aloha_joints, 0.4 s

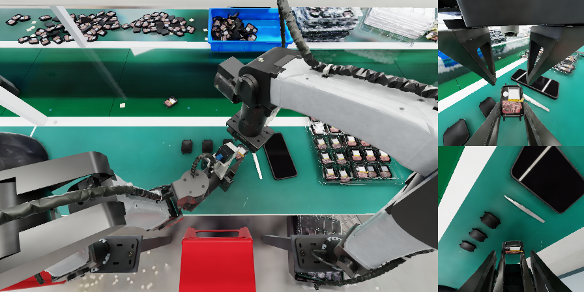R joints 40 110 91 -72 0 85, 274 -79 113, -2 0 -100, -71 -71 1, 52. L joints -62 113 29 71 -17 -3, 247 -53 82, 69 -69 -22, -71 -71 -1, 36. Camera 57 -2 562, 42 -1 -91, 0 -100 1
[-1.087, 1.976, 0.502, 1.247, -0.294, -0.061, 0.39, 0.695, 1.921, 1.585, -1.250, -0.008, 1.479, 0.55]

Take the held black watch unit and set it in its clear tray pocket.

[-1.087, 1.972, 0.502, 1.248, -0.289, -0.060, 0.00, 0.713, 1.929, 1.519, -1.179, -0.027, 1.493, 0.56]
